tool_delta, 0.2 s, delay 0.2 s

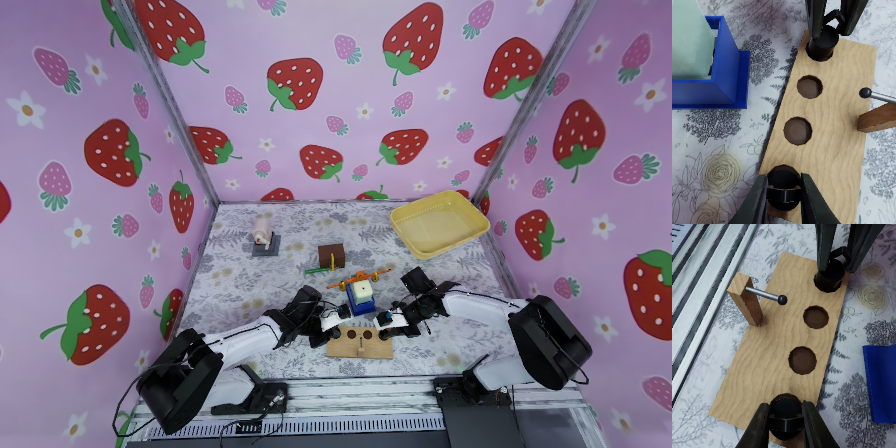R 150 854 290, -65 73 -20, -29 0 96, 23. L -1 859 296, 65 75 15, 24 -1 -97, 22. Camera 911, 0 77 64, 100 0 0

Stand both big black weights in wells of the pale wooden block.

R499500504500500500490 L500500500500500500489
